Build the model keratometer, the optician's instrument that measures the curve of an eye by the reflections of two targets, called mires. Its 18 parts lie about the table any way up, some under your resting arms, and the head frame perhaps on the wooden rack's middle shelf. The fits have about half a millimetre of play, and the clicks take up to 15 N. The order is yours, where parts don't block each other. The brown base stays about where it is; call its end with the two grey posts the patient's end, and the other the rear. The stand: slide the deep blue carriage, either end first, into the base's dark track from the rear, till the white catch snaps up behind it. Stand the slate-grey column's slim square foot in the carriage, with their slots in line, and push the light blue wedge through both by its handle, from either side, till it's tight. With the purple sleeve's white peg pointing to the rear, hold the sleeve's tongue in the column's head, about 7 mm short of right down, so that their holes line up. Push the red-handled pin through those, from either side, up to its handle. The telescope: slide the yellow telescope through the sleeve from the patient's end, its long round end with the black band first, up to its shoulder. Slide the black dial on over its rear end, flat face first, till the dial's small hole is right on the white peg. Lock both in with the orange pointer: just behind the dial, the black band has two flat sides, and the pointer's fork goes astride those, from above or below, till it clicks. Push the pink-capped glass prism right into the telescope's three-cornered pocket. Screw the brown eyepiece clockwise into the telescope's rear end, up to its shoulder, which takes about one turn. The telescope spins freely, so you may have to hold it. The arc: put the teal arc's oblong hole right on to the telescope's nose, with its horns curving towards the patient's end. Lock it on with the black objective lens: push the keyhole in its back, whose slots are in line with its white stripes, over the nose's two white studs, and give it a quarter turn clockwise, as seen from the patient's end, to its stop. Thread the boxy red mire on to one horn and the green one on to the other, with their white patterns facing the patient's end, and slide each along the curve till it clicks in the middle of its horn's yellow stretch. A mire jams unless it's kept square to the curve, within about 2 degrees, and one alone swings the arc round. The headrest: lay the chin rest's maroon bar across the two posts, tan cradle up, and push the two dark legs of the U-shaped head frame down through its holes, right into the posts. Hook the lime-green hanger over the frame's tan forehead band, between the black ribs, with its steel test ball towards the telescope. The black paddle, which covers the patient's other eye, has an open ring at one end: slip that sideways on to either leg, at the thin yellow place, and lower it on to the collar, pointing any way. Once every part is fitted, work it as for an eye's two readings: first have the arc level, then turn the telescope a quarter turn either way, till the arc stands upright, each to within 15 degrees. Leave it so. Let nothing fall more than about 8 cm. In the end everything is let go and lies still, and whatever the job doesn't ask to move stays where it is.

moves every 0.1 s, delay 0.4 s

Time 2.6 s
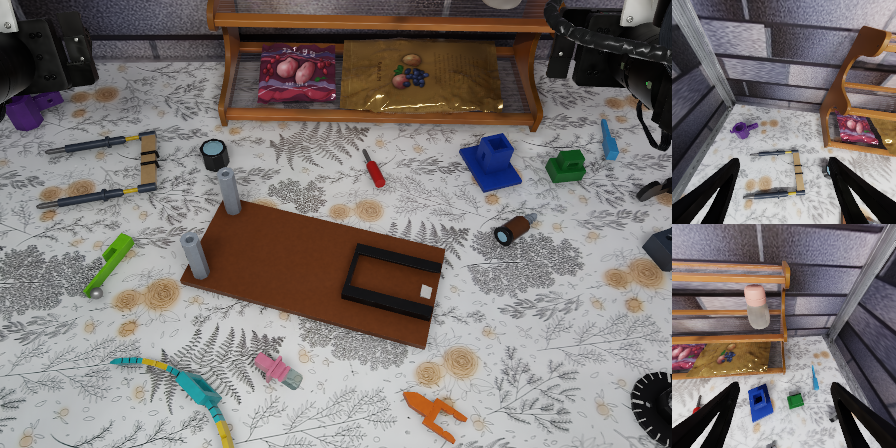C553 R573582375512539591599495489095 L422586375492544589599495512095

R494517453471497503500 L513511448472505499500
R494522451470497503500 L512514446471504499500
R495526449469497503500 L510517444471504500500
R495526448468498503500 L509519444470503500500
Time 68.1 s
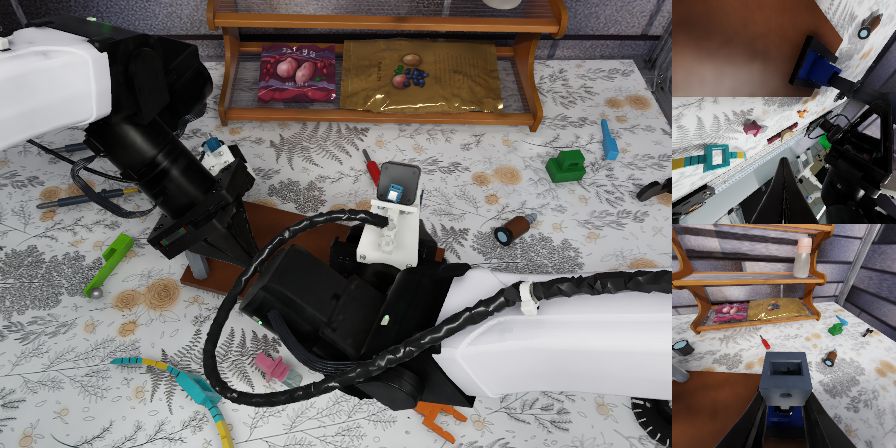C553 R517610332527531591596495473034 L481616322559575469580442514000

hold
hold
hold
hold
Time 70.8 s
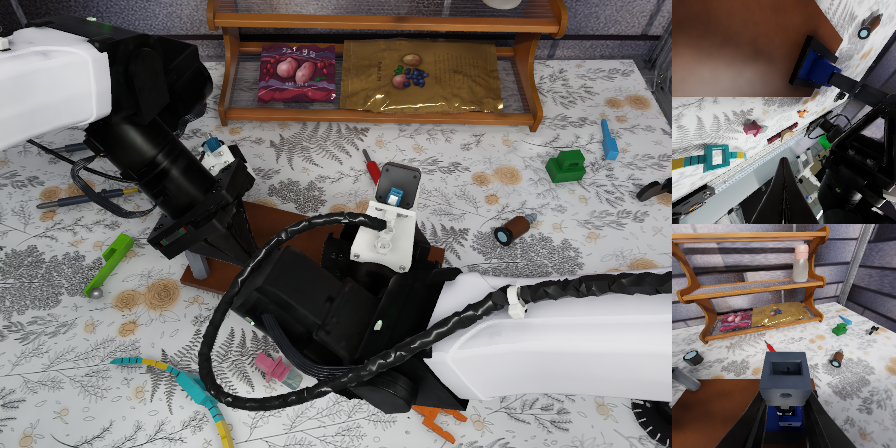C553 R515609333527527593596504471034 L481616322559575469580442514000

R500504499
R500504501
R501503503
R501503504498499499490
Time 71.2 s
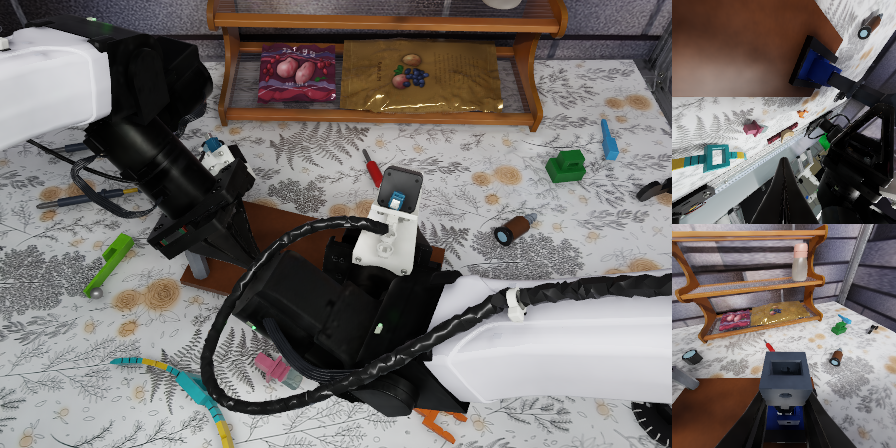C553 R516610333527527593596504471034 L481616322559575469580442514000

R503503503
R505504502
R506505500497500498490
R507506497497499498490
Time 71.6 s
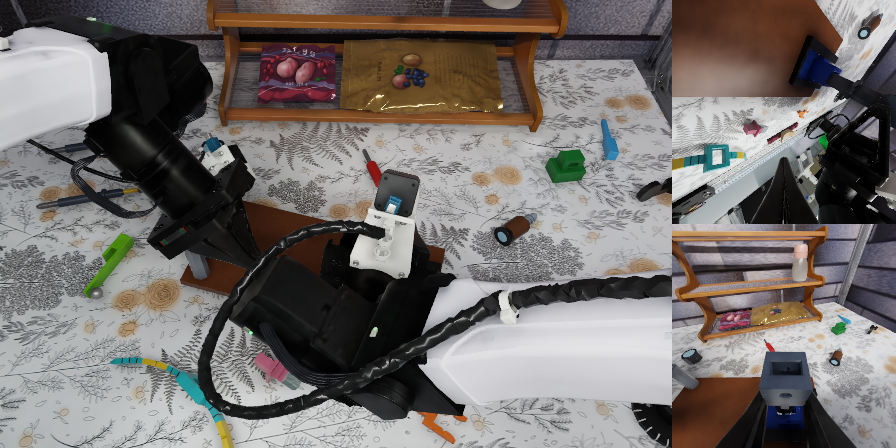C553 R515610332527526593596504471034 L481616322559575469580442514000

R504504496497499499490
R503503496497499499490
R503504498497499498490
R504505501497500498490
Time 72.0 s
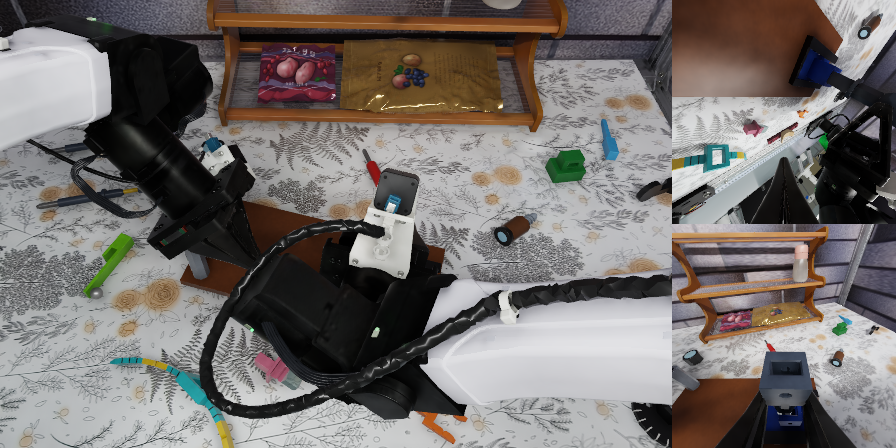C553 R515610333527526593596504471034 L481616322559575469580442514000

R504505501496500498490
R503505500496499498490
R502505500496499498490
R502505500497499498490
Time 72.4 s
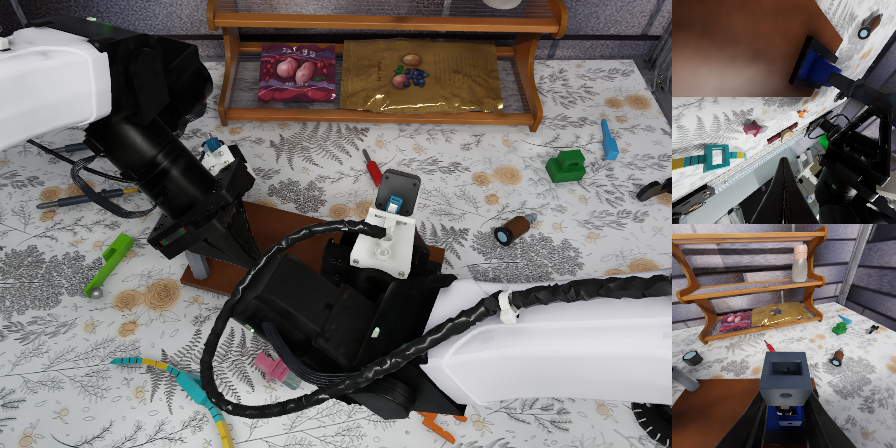C553 R515610333527526593596505471034 L481616322559575469580442514000

R502505500497499498490
R502505500497499498490
R502505500497499498490
R502505500497499498490
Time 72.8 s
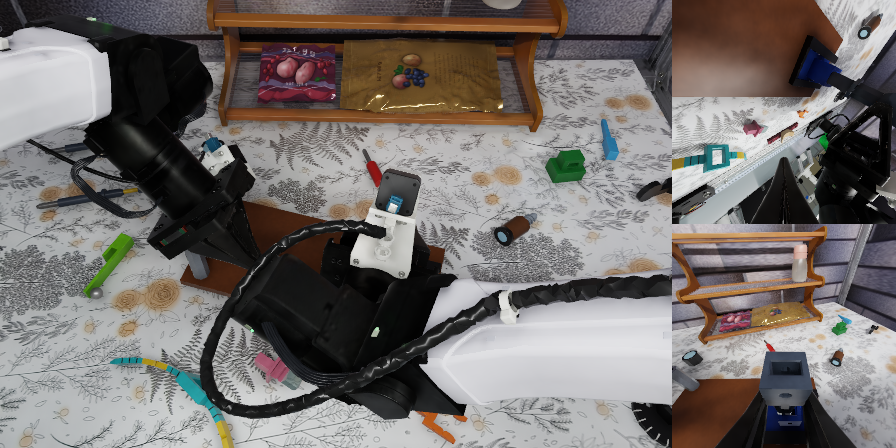C553 R515610333527526593596505471034 L481616322559575469580442514000

R502504500497499498490
R502504500497499498490
R502504500497499498490
R501504500497499499490
R501504499
R501504499
R501504499
R501504499
R501504499
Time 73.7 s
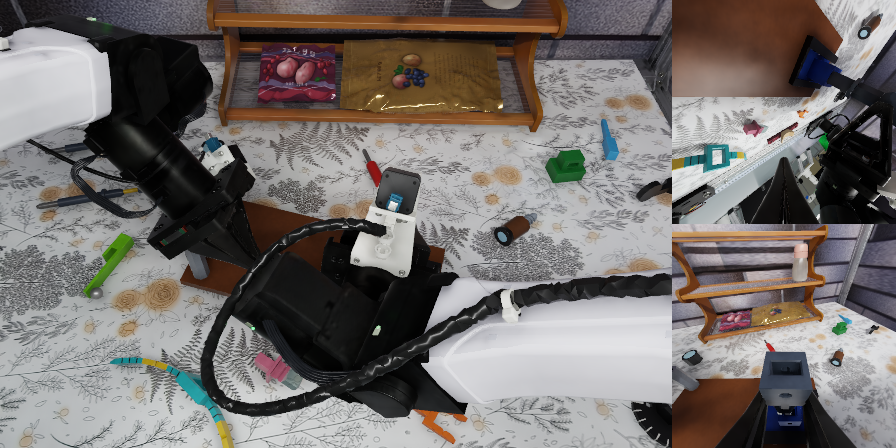C553 R516610333527526593596504471034 L481616322559575469580442514000

R501503499
R501503499
R501503499
R501501499498500498490
R500499500498500497490
R502499499498500497490
R504500498
R504500498
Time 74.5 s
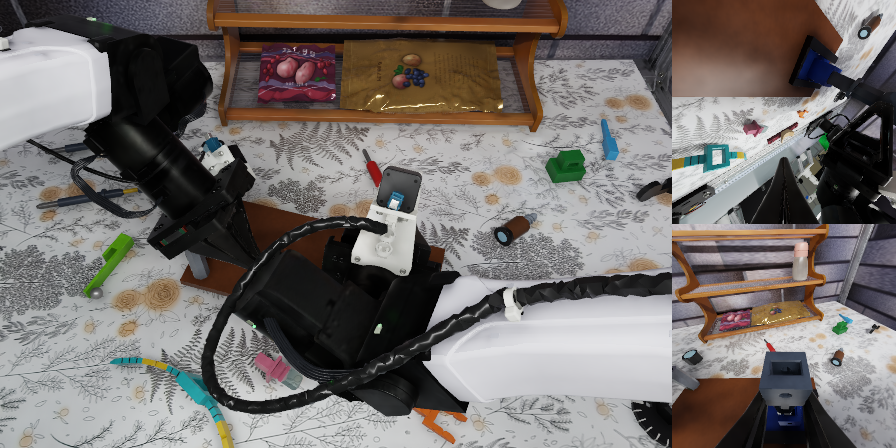C553 R516610333527527593596504471034 L481616322559575469580442514000

R504500498
R503503497
R503506497499500499490
R501505496
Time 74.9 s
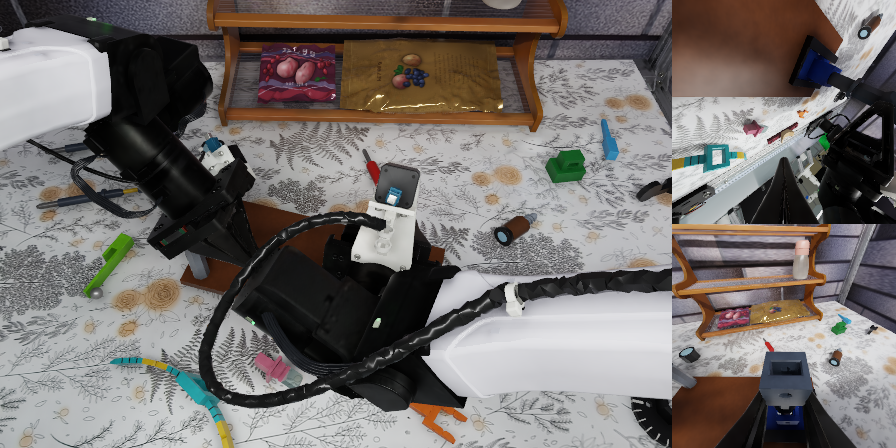C553 R516610333527529592596502471034 L481616322559575469580442514000

R499505495500499499490
R499504496
R498504497
R499504498
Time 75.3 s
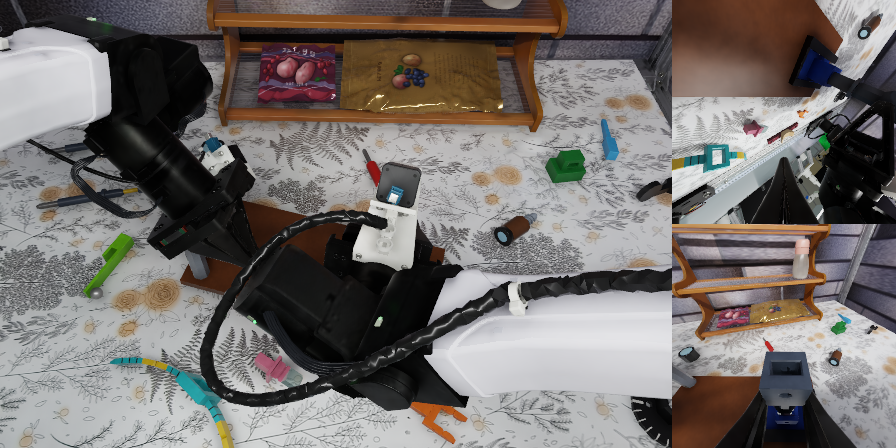C553 R516610333527529592596502471034 L481616322559575469580442514000

R500505499
R501505499
R502504499
R501505498
R500505497
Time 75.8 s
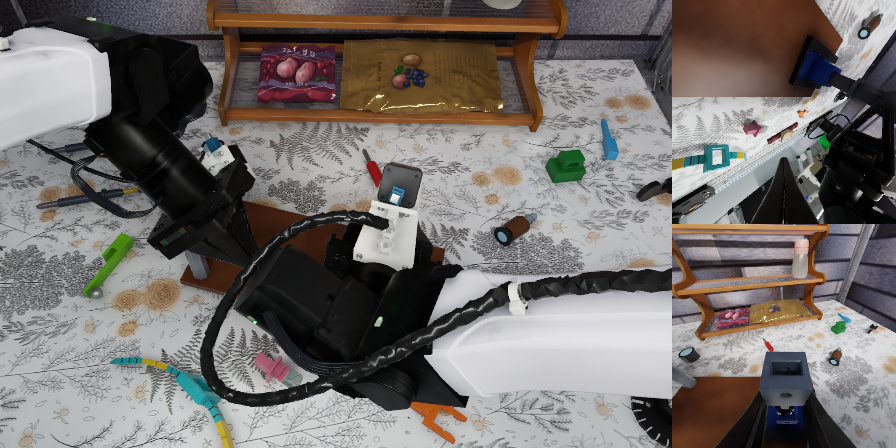C553 R516610333527529592596502471034 L481616322559575469580442514000

R501507497
R501508497
R501508497
R501508497
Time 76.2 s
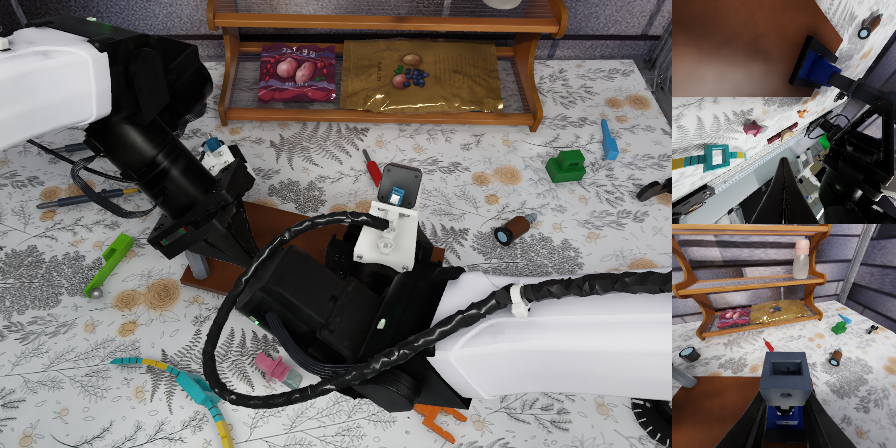C553 R516610333527529592596502472034 L481616322559575469580442514000

R501508497
R501508497
R501508497
R501507497
R501507498
R501507498
R501507498
R500507498
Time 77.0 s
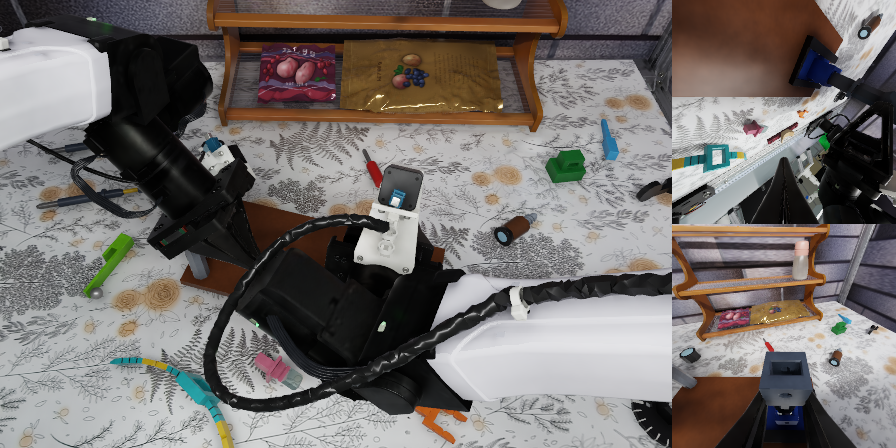C553 R516610333527528592596503471034 L481616322559575469580442514000

R500507498
R501507498
R501507498
R501507498
R501507498
R501507498
R501507498
R501507498
R500499499499500499490
R499491500500500500490
R500492499499500499490
R500491500
R499490500
R499490499
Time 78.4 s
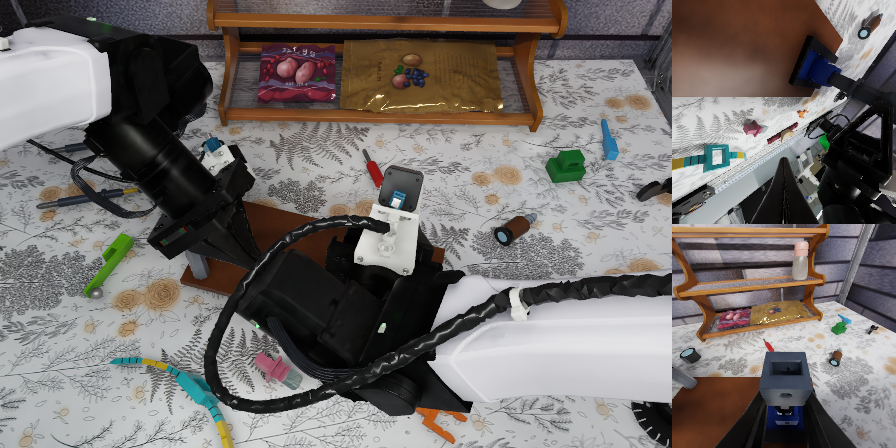C553 R516610333527528592596503471034 L481616322559575469580442514000

R499490499
R499490499
R499490499
R499490499
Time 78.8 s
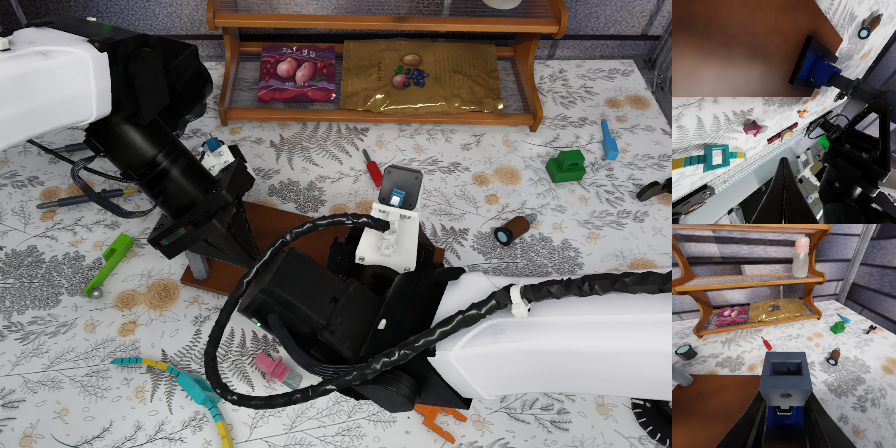C553 R517611333527529592596500472034 L481616322559575469580442514000

R499490499
R499491500
R500491500
R500491500
R500492500
R499493501503501500490
R498495503504502502490
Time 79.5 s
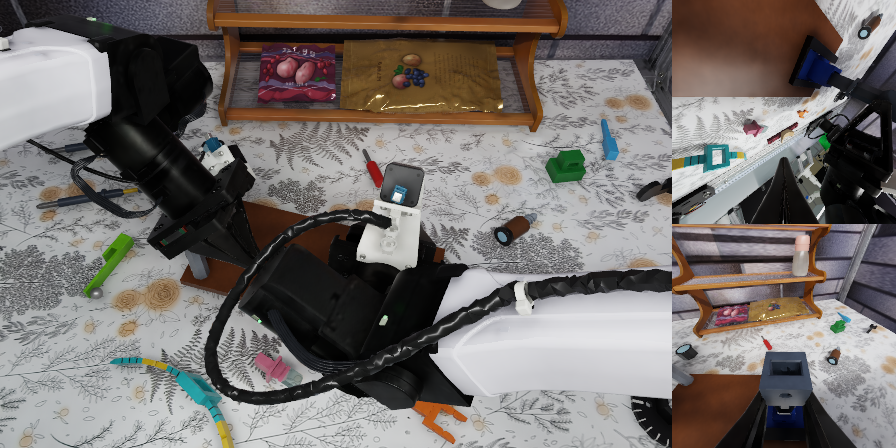C553 R517611333527531591596501472034 L481616322559575469580442514000

R496495504504502503490
R496495504504502504490
R496495504504502504490
R497497503504501503490
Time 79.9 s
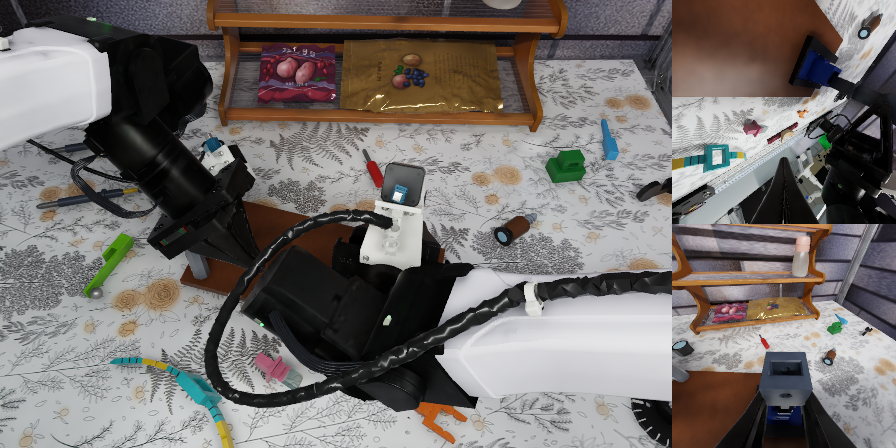C553 R518610332527531591596497472034 L481616322559575469580442514000

R497499502503501502490
R498500502
R499502501
hold
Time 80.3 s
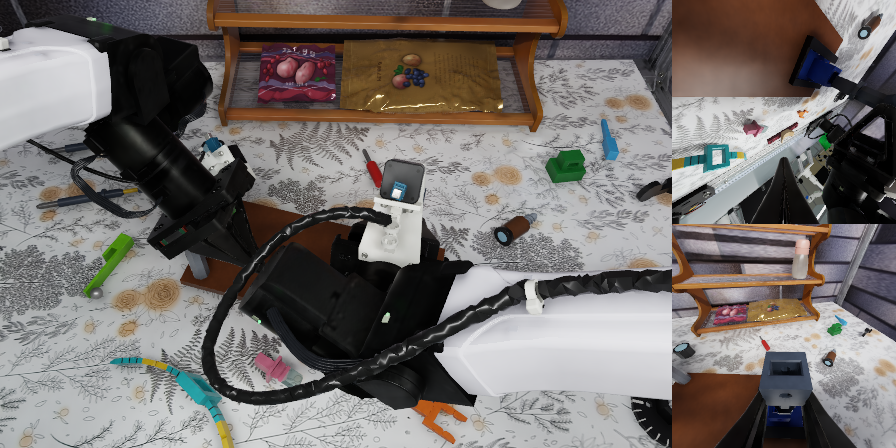C553 R518609332528530591596497472034 L481616322559575469580442514000

hold
hold
hold
hold
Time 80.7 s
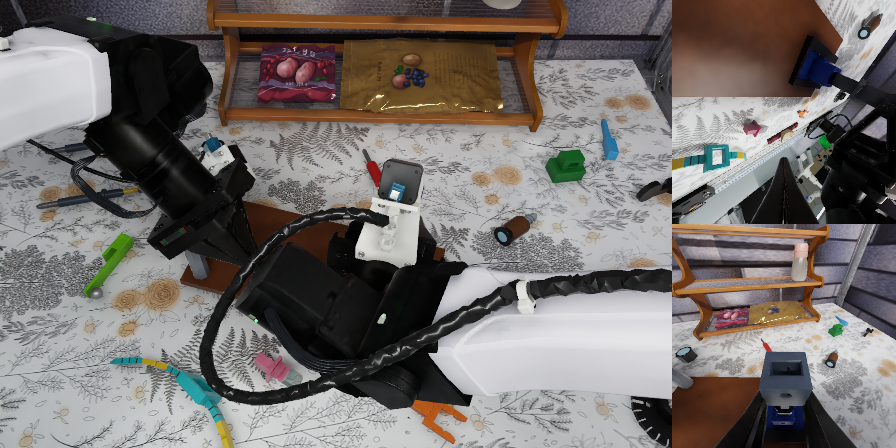C553 R517609333528529592596499471034 L481616322559575469580442514000

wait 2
R499500499
R498501498500499501490
R498501498
R498502499
R499503499
R499505499
R499506499
R500508499
R502509498
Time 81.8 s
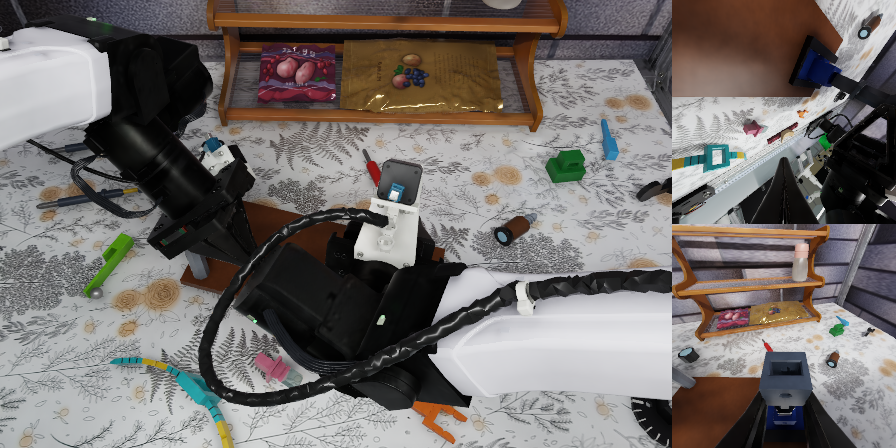C553 R517609333527528592596500471034 L481616322559575469580442514000

R504510497
R505510495
R505508494
R501506495
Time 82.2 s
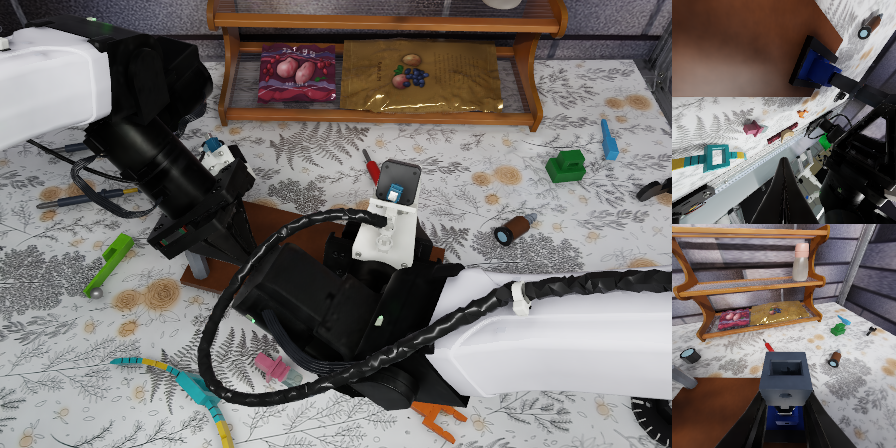C553 R516609333527528592596502471034 L481616322559575469580442514000

R499505496
R499504498
R498504501
R499505502
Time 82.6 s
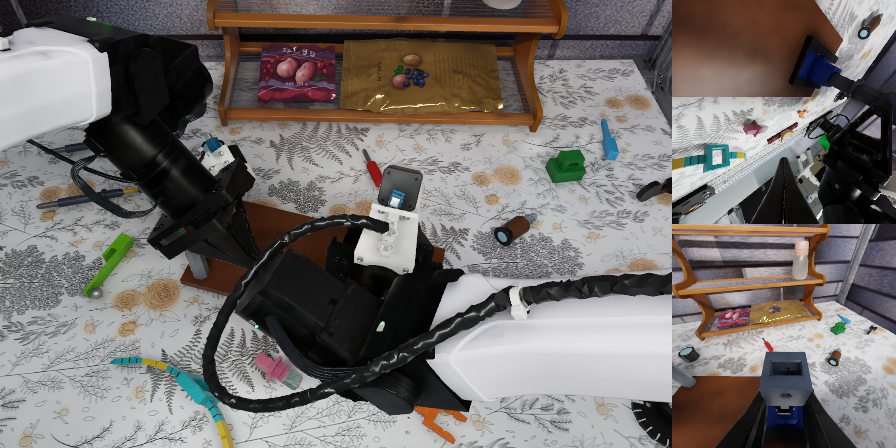C553 R516610333527528592596502472034 L481616322559575469580442514000

R500505503
R502506502
R503506501
R505507499
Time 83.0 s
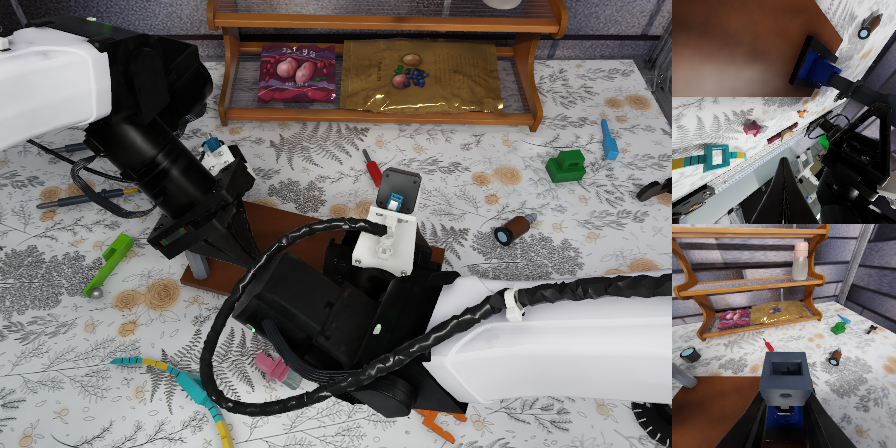C553 R516610332527527592596502471034 L481616322559575469580442514000

R507508496497499499490
R506506495497500498490
R505506494497500498490
R502505494497499498490
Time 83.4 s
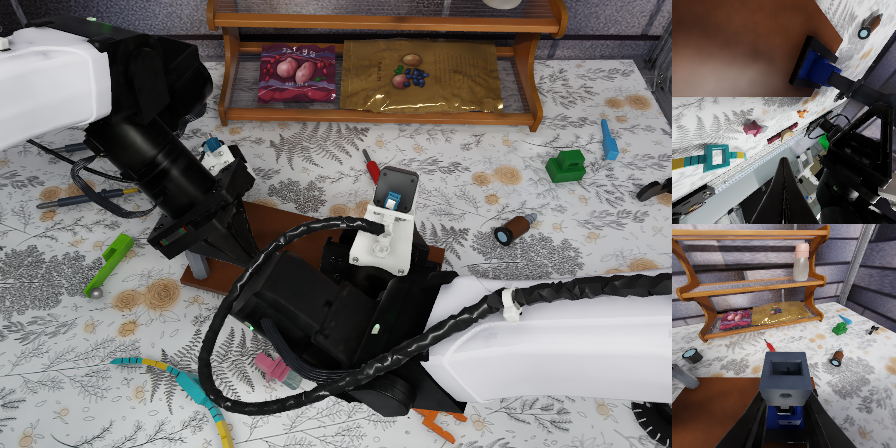C553 R515610333527527593596503471034 L481616322559575469580442514000

R499504496497498498490
R498504497497498498490
R500506499497498498490
R502507501496499498490
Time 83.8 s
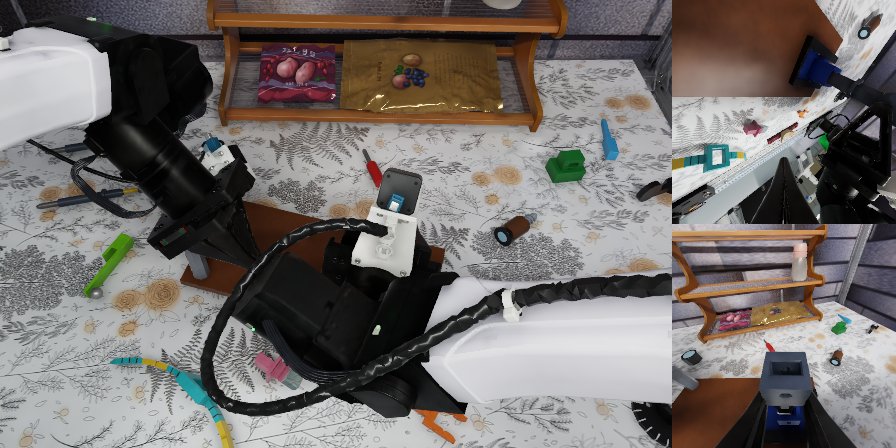C553 R516610333527526592595504471034 L481616322559575469580442514000

R502507501496499498490
R502507501497499498490
R501507500497498498490
R501507500497498498490
R501508500496499498490
R502508500496499498490
R502508499497499498490
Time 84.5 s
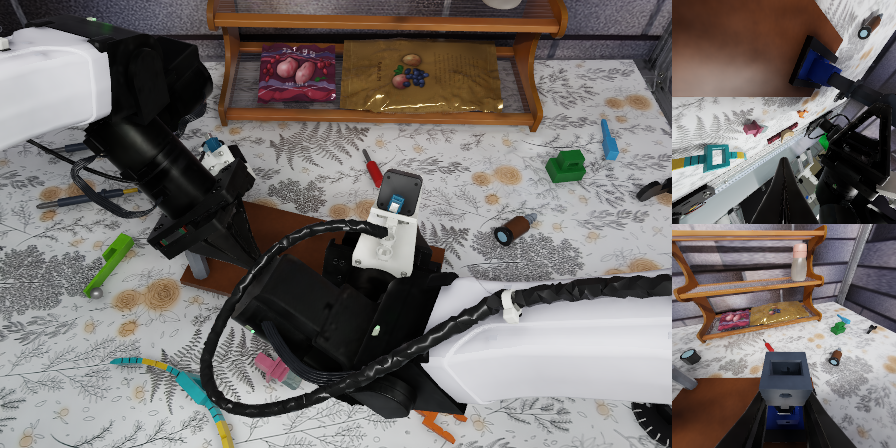C553 R516610332528526592595504471034 L481616322559575469580442514000

R502507500497499498490
R502507499497499499490
R502507499497499499490
R502507499497499499490
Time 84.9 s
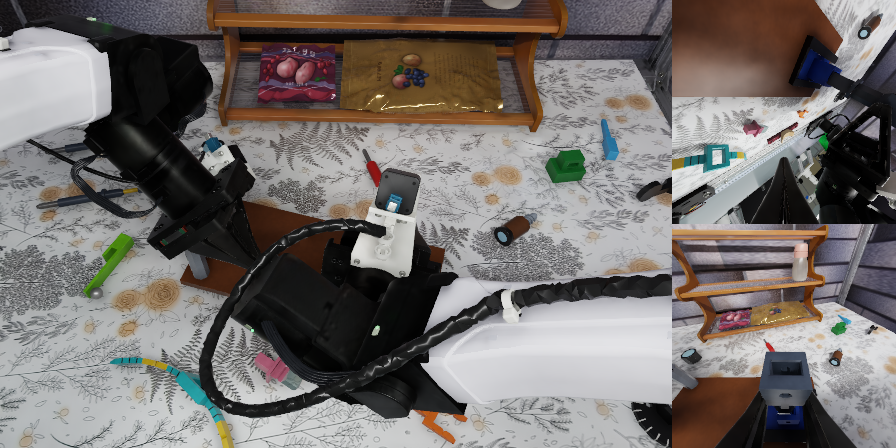C553 R516610333527527593596503471034 L481616322559575469580442514000

R502507499497499499490
R502507499497499499490
R501506499497499499490
R501506499497499499490
R501506499497499499490
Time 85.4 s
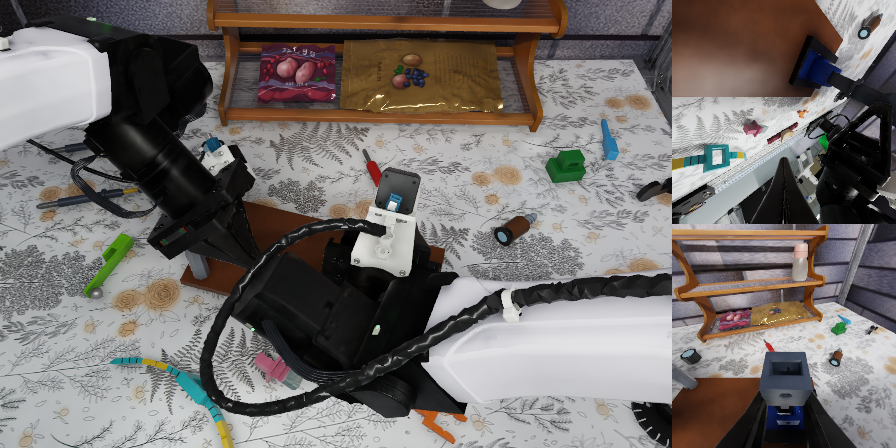C553 R516610333527526593596503471034 L481616322559575469580442514000

R501505499497499499490
R501506499497499499490
R501506499497499499490
R501505499
R501505499
R501505499
R501505499
R501505499
R501505499
R501505499
R501505499
R501505499
R501502500497499498490
R500499501497499498490
R501499500497499498490
R503499499497500498490
R503499499498500498490
R504499499
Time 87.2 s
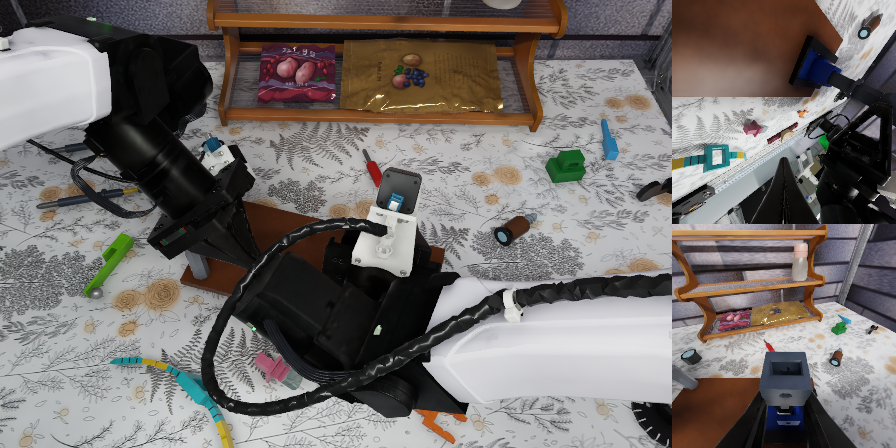C553 R516610333527527593596504471034 L481616322559575469580442514000

R502502497498499497490
R501505496498499497490
R499505496498499497490
R499504497498499497490
